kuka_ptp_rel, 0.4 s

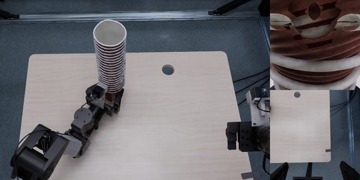R joints -12 76 97 -84 -6 -12, 272 -349 315, 47 1 -88, 2 -100 1, 95. L joints -30 145 73 73 -1 -1, 531 2 71, 87 -49 3, -49 -87 1, 78. Camera -10 -19 1091, 46 -5 -89, -3 -100 4

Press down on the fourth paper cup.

L: PTP_REL {A1 0.08, A2 0.03, A3 0.06, A4 0.02, A5 0.08, A6 -0.01}
L: GRIP(76.3)
